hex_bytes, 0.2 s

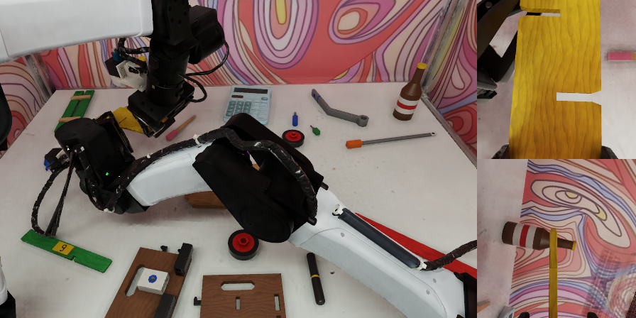R -274 382 533, -19 5 98, -18 -98 2, 35. L -162 353 490, -32 90 29, 52 -9 85, 58. Camera 495, -2 68 74, 100 3 0

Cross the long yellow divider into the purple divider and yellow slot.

7FE7FD810804808804A1A800800800800800800D2C
